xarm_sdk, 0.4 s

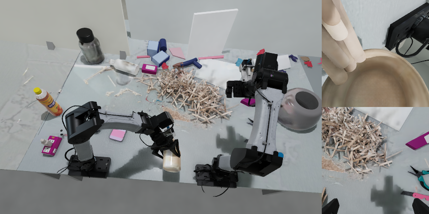R 280 -350 311, 46 2 -89, 3 -100 0, 95. L 47 -85 96, -53 -57 -63, 2 -75 66, 80. Camera -190 -44 940, 51 3 -86, 7 -100 1
right.set_servo_cartesian([280.4, -349.6, 310.8, -179.8, -27.2, 1.9])
right.set_gripper_position(850)
left.set_servo_cartesian([46.8, -85.0, 96.4, 133.5, 24.5, -21.8])
left.set_gripper_position(720)

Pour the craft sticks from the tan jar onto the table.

left.set_servo_cartesian([4.8, -59.9, 100.7, 136.2, 37.0, -22.2])
left.set_gripper_position(347)
